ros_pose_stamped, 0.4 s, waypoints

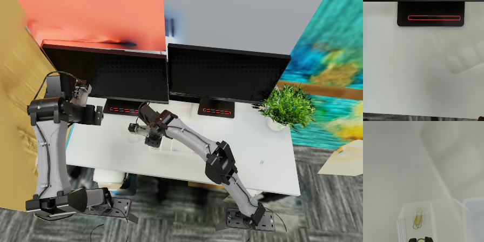R 287 149 98, 9 31 -94, 99 -12 6, 8. L 274 359 305, 48 2 -88, 0 -100 -2, 91. Camera -107 -3 966, 51 2 -86, 8 -100 2
right_pose: {position: {x: 0.2870, y: 0.1494, z: 0.0976}, orientation: {x: -0.735, y: -0.657, z: -0.141, w: 0.088}}
right_gripper: {position: 0.0085}
left_pose: {position: {x: 0.2741, y: 0.3590, z: 0.3054}, orientation: {x: -0.968, y: 0.002, z: -0.249, w: 0.010}}
left_gripper: {position: 0.0912}

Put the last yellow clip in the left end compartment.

right_pose: {position: {x: 0.2870, y: 0.1510, z: 0.0739}, orientation: {x: -0.738, y: -0.659, z: -0.121, w: 0.081}}
right_gripper: {position: 0.0235}
left_pose: {position: {x: 0.2741, y: 0.3590, z: 0.3054}, orientation: {x: -0.968, y: 0.002, z: -0.249, w: 0.009}}
left_gripper: {position: 0.0916}
